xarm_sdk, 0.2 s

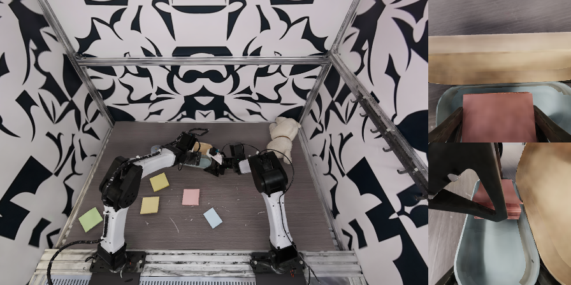R 449 -27 12, 21 90 -39, 97 -23 0, 74. L 466 60 49, 54 -12 -83, -22 -98 -1, 75. Camera -118 -66 901, 62 1 -78, 1 -100 0
right.set_servo_cartesian([448.8, -27.0, 12.3, 179.8, -67.0, 77.0])
right.set_gripper_position(696)
left.set_servo_cartesian([466.1, 60.4, 49.2, -179.6, -33.8, -13.0])
left.set_gripper_position(712)

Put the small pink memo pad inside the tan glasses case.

right.set_servo_cartesian([448.7, -27.1, 12.2, 179.9, -66.9, 76.9])
right.set_gripper_position(314)
left.set_servo_cartesian([466.0, 61.0, 29.3, -179.7, -33.7, -12.3])
left.set_gripper_position(328)
